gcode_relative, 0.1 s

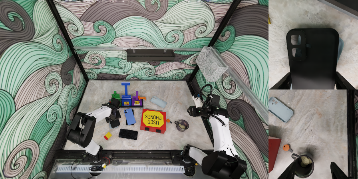R 266 -366 191, 52 3 -85, 6 -100 0, 59. L 277 229 27, 20 8 -98, 41 -91 1, 74. Camera -120 60 894, 64 0 -77, 0 -100 1

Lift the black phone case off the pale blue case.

T1 G91 G1 X0.0 Y0.0 Z0.0 A0.0 B0.0 C0.0 S60.3
T2 G91 G1 X-2.2 Y1.4 Z2.9 A0.2 B0.4 C0.2 S32.7
